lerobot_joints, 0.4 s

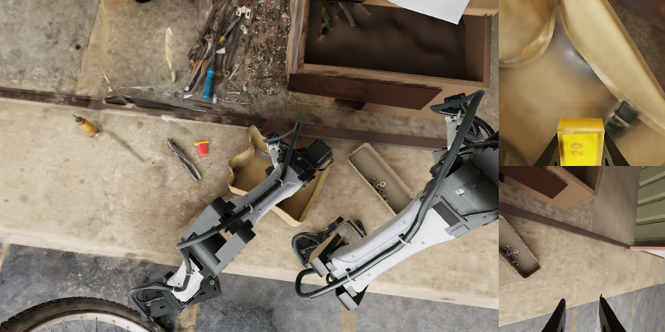R joints -69 65 108 -88 1 -62, 72 -424 397, 24 -67 -70, -22 -74 63, 30. L joints -64 121 90 -53 -18 -68, 229 -140 44, 33 3 -94, 8 -100 0, 36. Camera 16 20 972, 27 -9 -96, -31 -95 0
{"right_j1.pos": -69.2, "right_j2.pos": 65.2, "right_j3.pos": 108.2, "right_j4.pos": -88.3, "right_j5.pos": 1.4, "right_j6.pos": -62.2, "right_grip.pos": 32, "left_j1.pos": -64.3, "left_j2.pos": 120.5, "left_j3.pos": 90.4, "left_j4.pos": -53.2, "left_j5.pos": -17.6, "left_j6.pos": -67.8, "left_grip.pos": 39}

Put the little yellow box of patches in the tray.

{"right_j1.pos": -69.2, "right_j2.pos": 65.2, "right_j3.pos": 108.2, "right_j4.pos": -88.3, "right_j5.pos": 1.4, "right_j6.pos": -62.2, "right_grip.pos": 32, "left_j1.pos": -66.0, "left_j2.pos": 124.9, "left_j3.pos": 90.9, "left_j4.pos": -48.1, "left_j5.pos": -19.6, "left_j6.pos": -64.3, "left_grip.pos": 28}
